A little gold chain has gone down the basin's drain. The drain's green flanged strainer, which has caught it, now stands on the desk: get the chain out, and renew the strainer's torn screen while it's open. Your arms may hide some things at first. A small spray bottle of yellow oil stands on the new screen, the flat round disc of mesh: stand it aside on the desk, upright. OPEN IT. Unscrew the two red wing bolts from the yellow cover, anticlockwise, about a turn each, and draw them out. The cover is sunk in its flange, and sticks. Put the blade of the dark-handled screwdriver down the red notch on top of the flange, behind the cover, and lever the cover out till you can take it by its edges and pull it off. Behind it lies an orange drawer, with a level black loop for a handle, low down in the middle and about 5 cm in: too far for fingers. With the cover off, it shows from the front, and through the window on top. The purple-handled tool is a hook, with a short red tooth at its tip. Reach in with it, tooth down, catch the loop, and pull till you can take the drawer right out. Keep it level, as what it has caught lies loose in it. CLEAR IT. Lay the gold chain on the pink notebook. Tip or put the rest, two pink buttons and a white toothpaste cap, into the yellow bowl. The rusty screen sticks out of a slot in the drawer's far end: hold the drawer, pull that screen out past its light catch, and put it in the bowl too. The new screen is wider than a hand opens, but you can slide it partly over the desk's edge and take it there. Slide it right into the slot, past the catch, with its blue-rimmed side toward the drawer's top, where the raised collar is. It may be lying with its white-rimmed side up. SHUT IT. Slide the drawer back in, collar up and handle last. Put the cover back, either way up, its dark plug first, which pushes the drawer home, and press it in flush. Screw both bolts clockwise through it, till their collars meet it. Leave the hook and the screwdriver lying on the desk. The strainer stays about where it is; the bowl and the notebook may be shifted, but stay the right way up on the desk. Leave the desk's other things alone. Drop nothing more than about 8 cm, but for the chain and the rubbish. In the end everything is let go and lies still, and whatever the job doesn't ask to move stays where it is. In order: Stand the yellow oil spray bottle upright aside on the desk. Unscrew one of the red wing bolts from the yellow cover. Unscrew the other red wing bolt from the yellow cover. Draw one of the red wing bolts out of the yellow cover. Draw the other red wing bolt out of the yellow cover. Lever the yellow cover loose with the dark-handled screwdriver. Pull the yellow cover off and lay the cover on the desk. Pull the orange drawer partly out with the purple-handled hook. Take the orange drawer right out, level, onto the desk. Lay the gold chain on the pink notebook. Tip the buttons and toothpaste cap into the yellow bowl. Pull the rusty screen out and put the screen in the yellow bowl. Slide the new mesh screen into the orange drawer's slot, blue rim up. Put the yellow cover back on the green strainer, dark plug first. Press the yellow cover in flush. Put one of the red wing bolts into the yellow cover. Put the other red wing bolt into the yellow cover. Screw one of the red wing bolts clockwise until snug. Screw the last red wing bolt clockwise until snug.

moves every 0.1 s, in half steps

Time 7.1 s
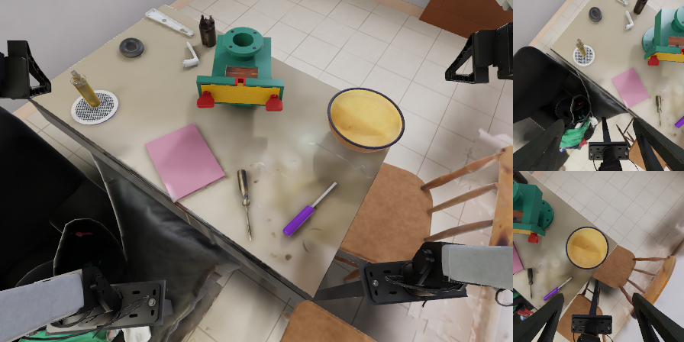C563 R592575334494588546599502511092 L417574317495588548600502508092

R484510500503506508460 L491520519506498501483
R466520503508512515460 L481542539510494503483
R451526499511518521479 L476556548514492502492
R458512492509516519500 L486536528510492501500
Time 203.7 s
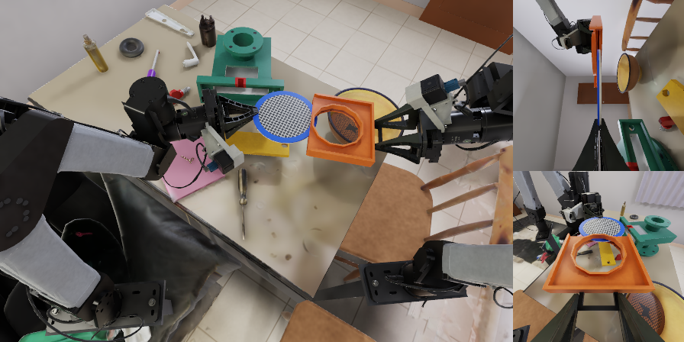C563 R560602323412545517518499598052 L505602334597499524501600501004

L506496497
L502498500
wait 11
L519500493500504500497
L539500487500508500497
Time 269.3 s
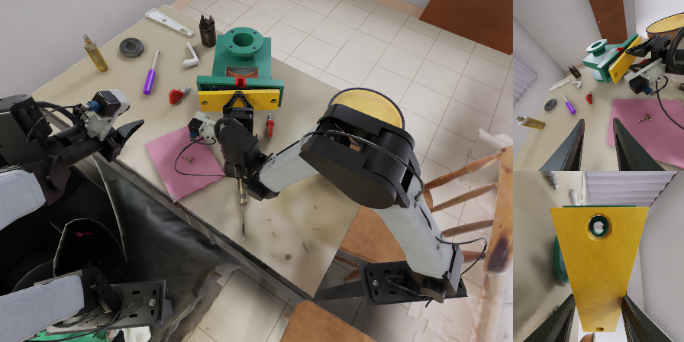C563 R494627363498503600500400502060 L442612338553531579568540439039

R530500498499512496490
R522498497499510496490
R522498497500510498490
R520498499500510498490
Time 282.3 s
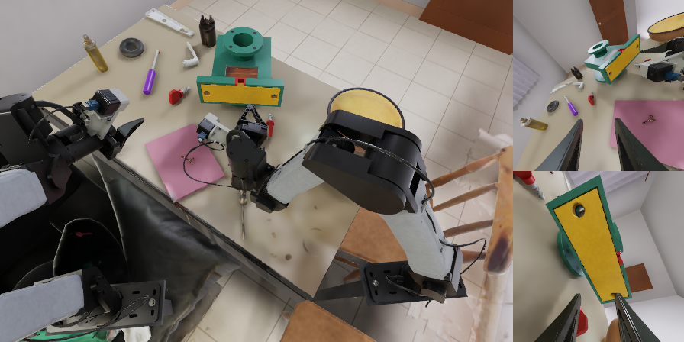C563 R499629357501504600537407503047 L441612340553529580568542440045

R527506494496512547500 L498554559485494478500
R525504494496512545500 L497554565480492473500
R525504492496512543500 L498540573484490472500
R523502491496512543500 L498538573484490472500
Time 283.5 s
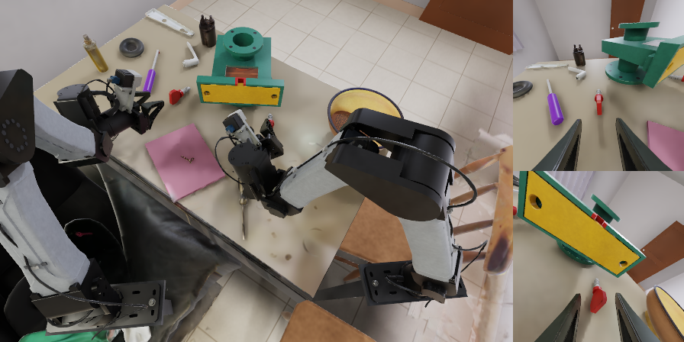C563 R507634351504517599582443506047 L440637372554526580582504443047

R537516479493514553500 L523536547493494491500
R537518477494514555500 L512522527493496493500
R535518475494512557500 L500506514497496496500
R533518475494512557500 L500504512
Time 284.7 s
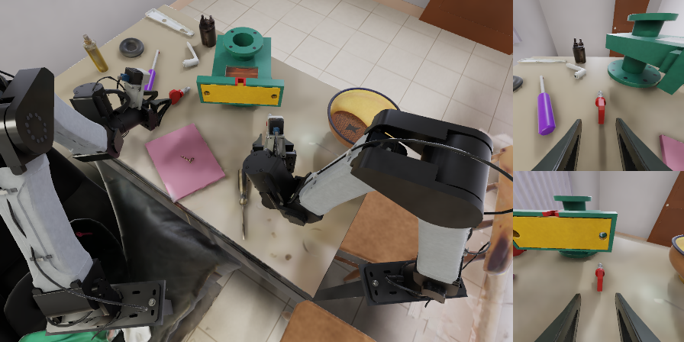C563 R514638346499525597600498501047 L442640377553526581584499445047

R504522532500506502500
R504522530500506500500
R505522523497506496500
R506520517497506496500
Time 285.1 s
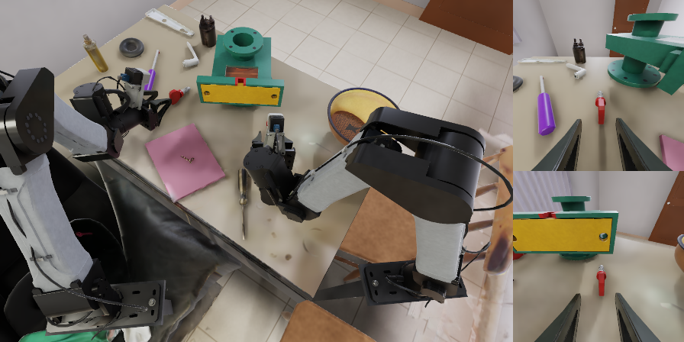C563 R513638348499525597600501501047 L442640377553526581584499445047

R508518517497506496500
R510518515499506496500
R510518515499506496500
R508516511499506496500
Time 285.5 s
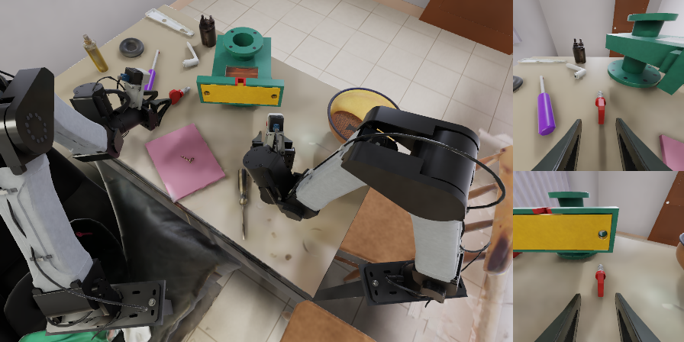C563 R514640349500526597600500500047 L442640377553526581584499445047

R505508507
R503500504
R506500501
R506500501
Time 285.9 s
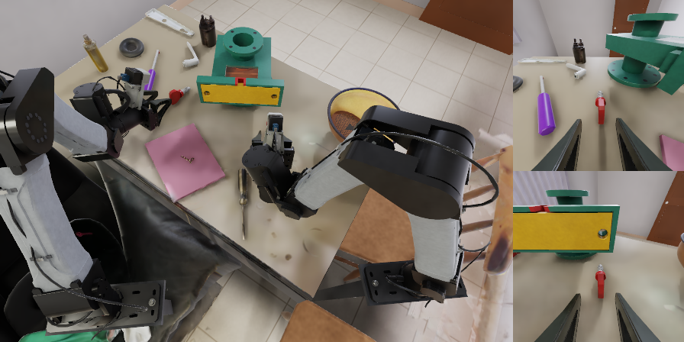C563 R514640350501525597600500499047 L442640377553526581584499445047

R506502501
hold
hold
hold
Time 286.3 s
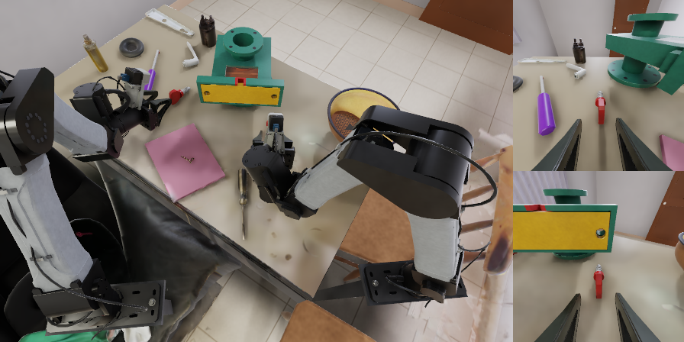C563 R514641350502525597600499498047 L442640377553526581584499445047

hold
hold
hold
R500502500
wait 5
R500510514 L510510511
R500518528498498500500 L519518522
R499526538 L526528529
R494526541498494500500 L526532529
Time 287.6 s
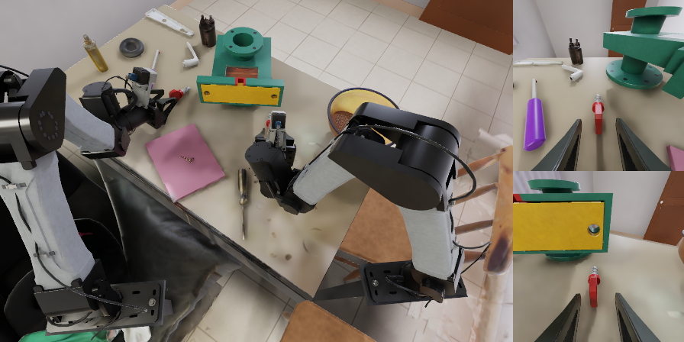C563 R516644355504525597600501495047 L446643380555526580582500443047

R486520532498490500500 L516526526
R485516522498490498500 L509520521498494500500
R484508514498490498500 L500512516498494500500
R483506510498492498500 L500510512498494498500
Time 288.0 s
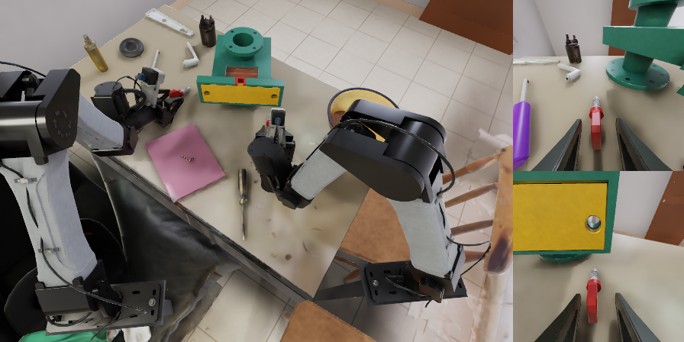C563 R516646359503526597600501496047 L448645383554526580583501444047

R487502506498492498500 L497508506
R488502502500494498500 L496508503
R490502499500494498500 L496508503
R490502499 L496506503
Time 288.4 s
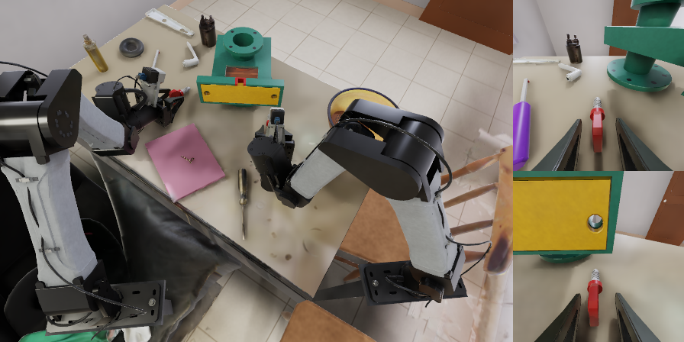C563 R516647359503526597600500497047 L448646384554526580583500444047

R490500499498494498460 L496506501498496500460
R490498499500496500460 L498506500498498500460
R492498501500496500475 L498504500498498500475
R496498499500498500490 L500504500498500500490
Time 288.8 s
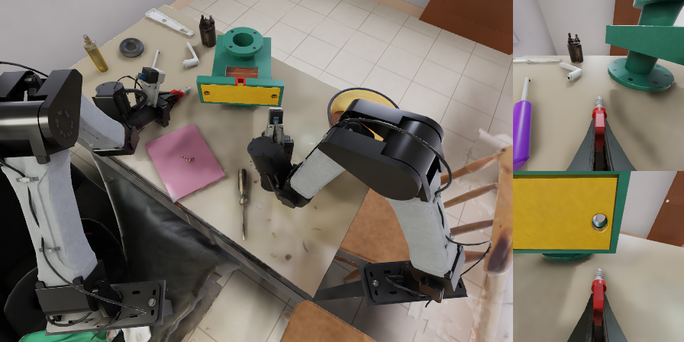C563 R515647359501526597600500499010 L448646384553526581584500445010

R496498499500498500490 L500504500498500500491
R496498501500500502490 L500504500500500500491
R498492488500498498490 L487484480498500498491
R501486478501500494490 L474466459
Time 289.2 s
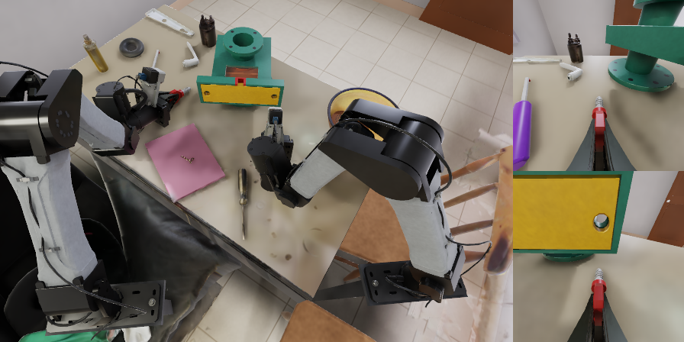C563 R515647359501526597600499499010 L448646384553526581584500445010

R506480469503500490490 L465450438495500497491
R508478469503500490490 L468444442
R509476464502500488491 L485436439507492493491
R509470466502502488490 L506432428513484490491
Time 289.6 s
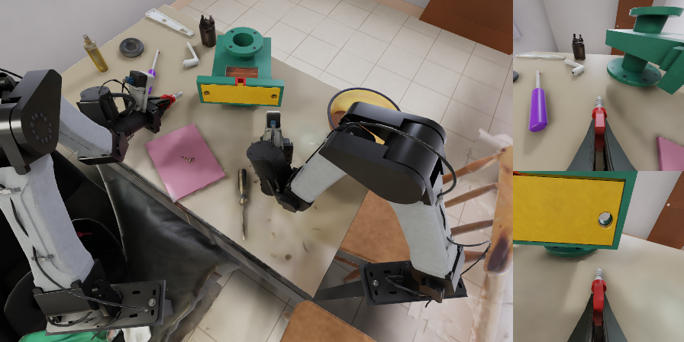C563 R515647356500527596600494501010 L444641374550527582586497449010

R510470470505502489490 L510446438509484489491
R510466470507502491490 L510458438504476483491
R512462468507502489490 L508460430505468477491
R509456466506502487491 L510464416502462471491
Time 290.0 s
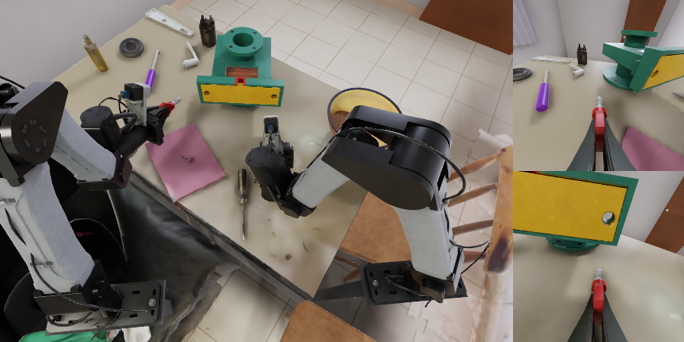C563 R515646352501527596599487503010 L447637363542520588591492458010

R509452464508502487491 L508466416500458470491
R511460474507504491491 L496470446499466478491
R513454474513504490491 L500468458499466478491
R513442474518504487491 L510462458501464476491
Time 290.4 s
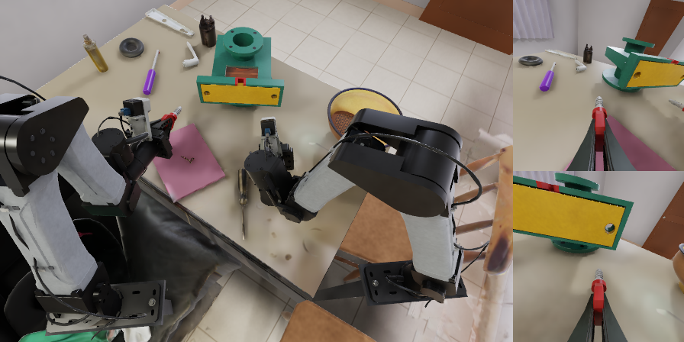C563 R514642349500523597598483504010 L451635353530518593594481473010

R513430474523502479491 L532464457501464476491
R515428478526502470491 L540468466501462476491
R519428477527502462491 L537470477503458475491
R521436475526502452490 L533472479505454475491
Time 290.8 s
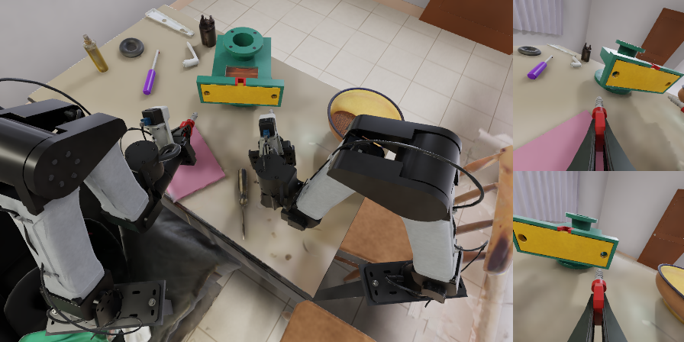C563 R514630347500506600597477501010 L464634347521518596595471484010

R518462485515504449491 L528470482505454477491
R514486498507504449491 L521468489505456479491
R512502502500504460491 L510464497508462483491
R508506513500502468491 L501454508511468478491
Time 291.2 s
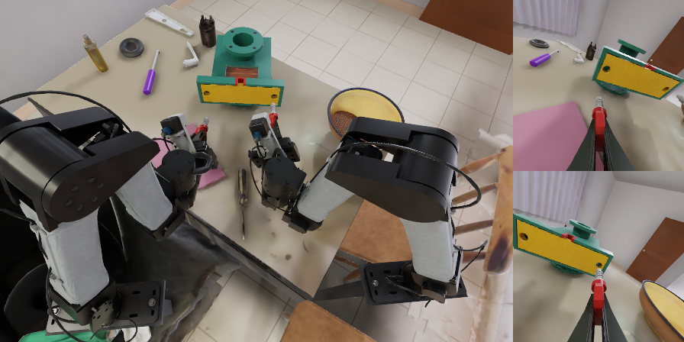C563 R515625347501500600591458500010 L472635345508519598594466499010

R505506522498502474491 L496454515513474478491
R504506528497502478491 L496454517513482478491
R502504518498500486491 L498458516514490482491
R501502508499500494491 L498464514512494484491
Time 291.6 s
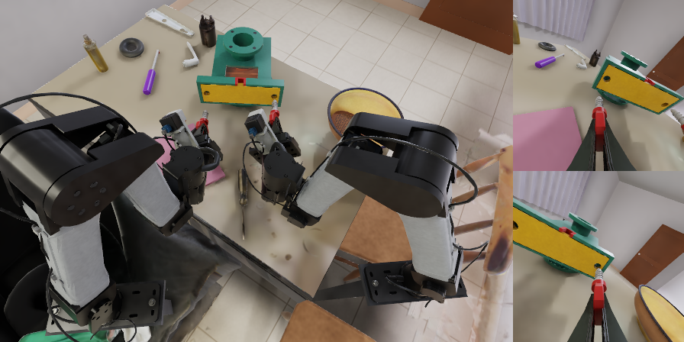C563 R515626350502501600586449499010 L472631347501514599591458505010

L500466516512498484491
L500470516510498486491
L500474516510500486491
L500480514509502489491
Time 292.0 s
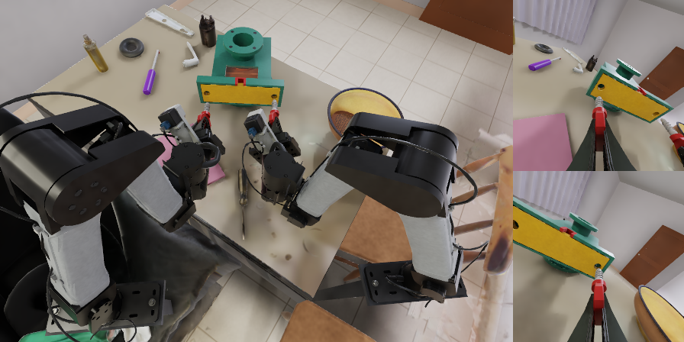C563 R515626350502501600586449499010 L474628349501509600587452503010

L497486510505502491491
L495488507503500495491
L497488505
L497488505
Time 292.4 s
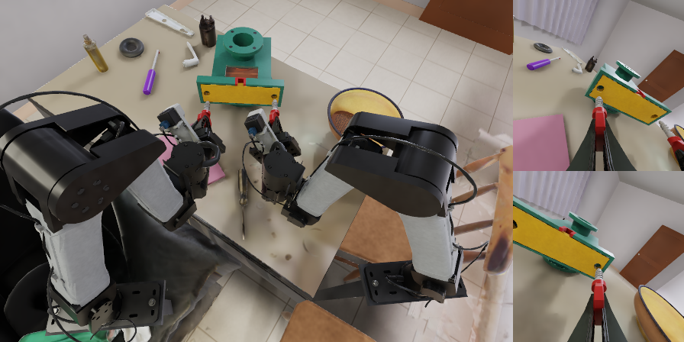C563 R516626350502501600586449499010 L474628350501509600586450503010

L495490505
L497490505
L497490505
L498490502
L500492502
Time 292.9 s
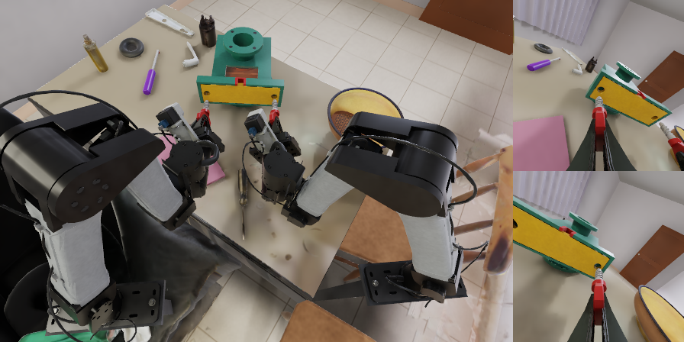C563 R516626350502501600586448499010 L473627350501508600586449503010

L500492500
L500492500
L500494500
L500494500
L500494500
L498494500
L500494500
L500494500
L500496500
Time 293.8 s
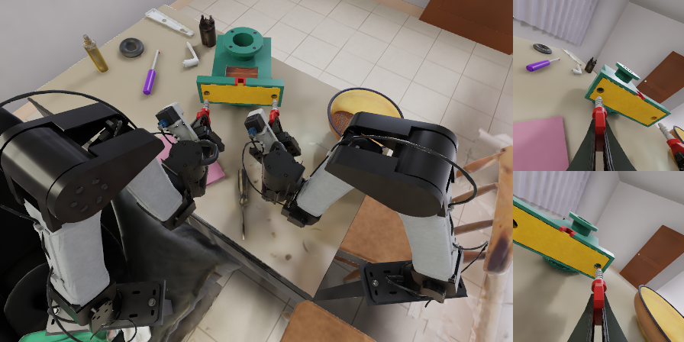C563 R516626350502501600586448499010 L473627350501508600586449503010

hold
hold
hold
R499502506 L501500506
R495502511 L500500512504500499491
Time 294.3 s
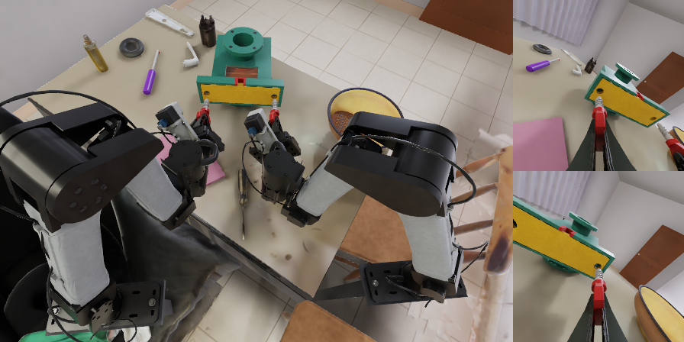C563 R516626351502501600586448498010 L473626351501507600586448502010

R496504513 L500500514
R495502511 L500510516
R495504511 L500524516499502504491
R495502511 L502528516
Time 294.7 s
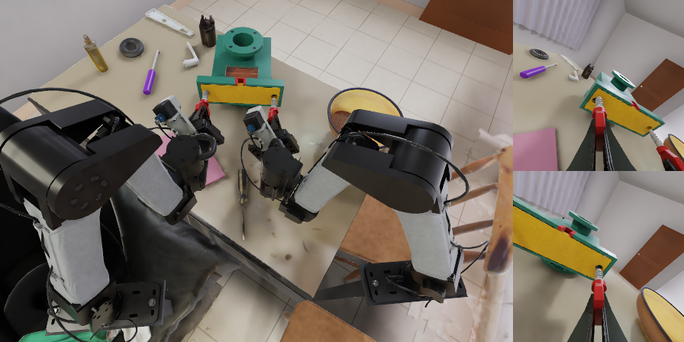C563 R515627353503501600586448498010 L473623354501502600584446500010

R495502509 L501532510495502507491
R497500505 L503530506495502507491
L502530502495500507491
L502530502495500507491
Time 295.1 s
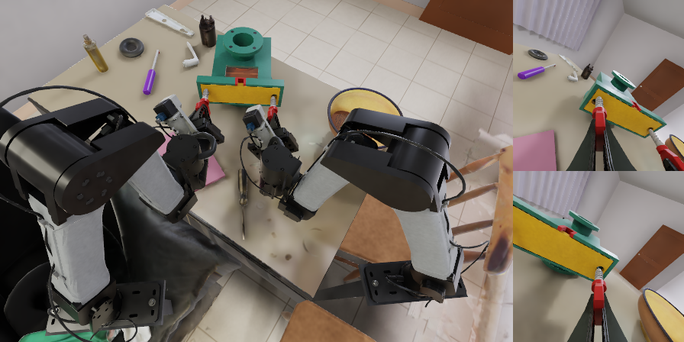C563 R515627353502501600586448498010 L473623354501501600584447499010

L502530502493500505491
L502530502493500505491
L502526502495500505491
L502522502495500505491
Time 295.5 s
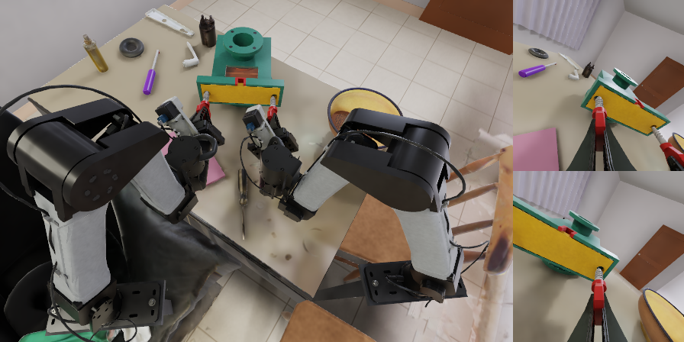C563 R515627353502501600586449499010 L473626355501503600585448500010

L500514502
hold
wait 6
R506500503 L500494500502500498491
R511500509500502500490 L503490504
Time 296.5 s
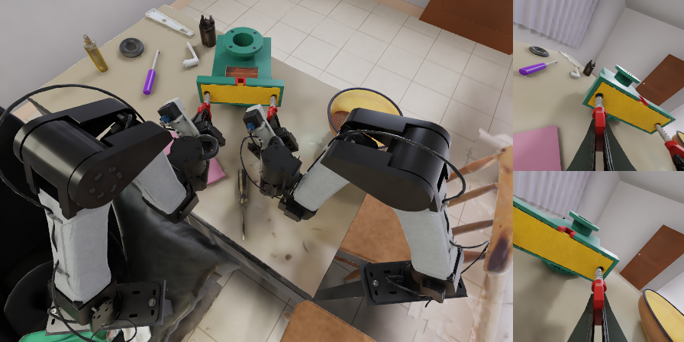C563 R515627354502501600586449498010 L473627355501504600586449501010

R509500507 L503490504
R506500503 L503490504
L503490504
L503490504
L503490504
R501500504 L501490508
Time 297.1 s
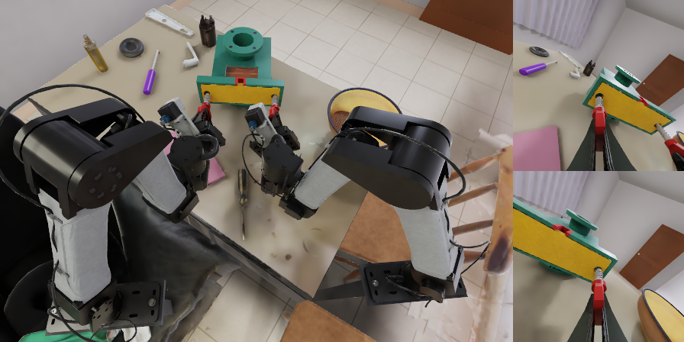C563 R516627355503501600586449498010 L473627355501504600586449501010

R499500510502498500490 L500492514504502497491
R498500514 L500494516
R496500517 L501496518504502499491
R496498515 L502502514
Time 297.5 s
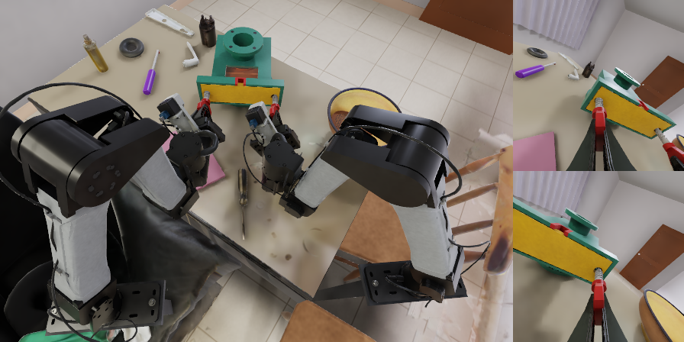C563 R516628356503501600586449498010 L473626357501503600586448500010

R496498513501498451490 L502502512502502453491
R496498513499498403491 L501502508501502405491
R496498513499498365491 L501502506499502365491
R496496513499498345491 L503502504499502345491
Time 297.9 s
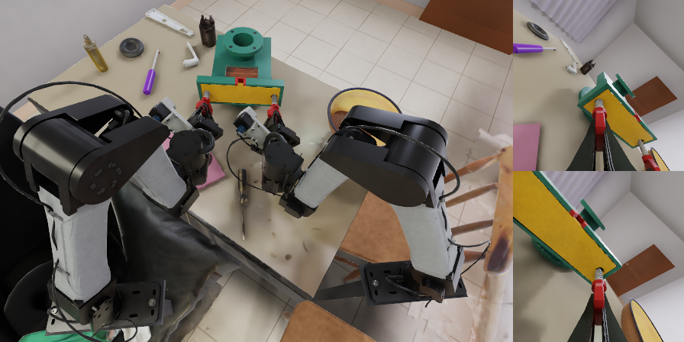C563 R516628356502501600558419499010 L473626358501503600558419501010

R496496513500498383491 L503502504500502383491
R498496512500498425490 L503500504500502425491
R499498510500498460490 L505500503501502462491
R499498510499498478490 L505500503503502479491
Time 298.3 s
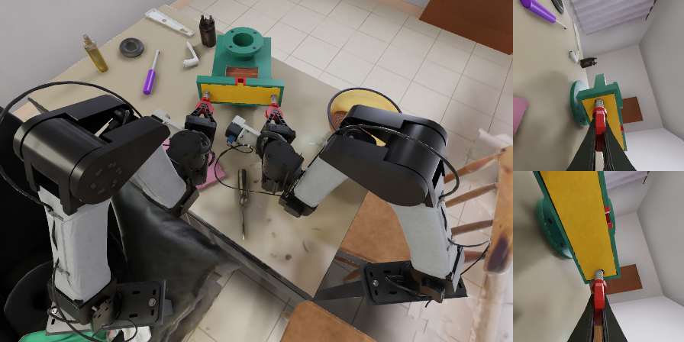C563 R516627356502500600524403500010 L473626358501503600525403503010

R499498510500498488490 L505498503502502488491
R499498510501498492491 L505500503503502492491
R499498510 L504498501
R499500506 L504500501
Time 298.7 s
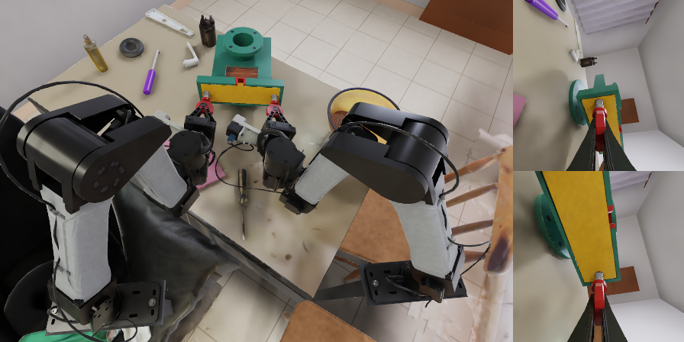C563 R516627358501500600520402500010 L473626358501502600520402502010

R495502497
R497502494
R497500494
R497500494
R497500496
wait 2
R499498506 L503500510
